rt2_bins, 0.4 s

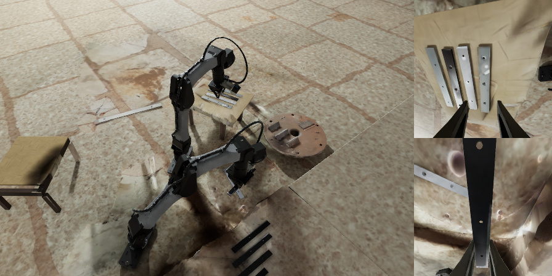R 327 101 116, 0 0 -100, 92 -40 0, 21. L 120 518 260, 6 16 -99, -26 -95 -17, 42. Camera 408 -583 1112, -21 66 -72, 95 31 0

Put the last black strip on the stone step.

0 143 90 142 129 126 118 255 149 90 117 124 132 111 139
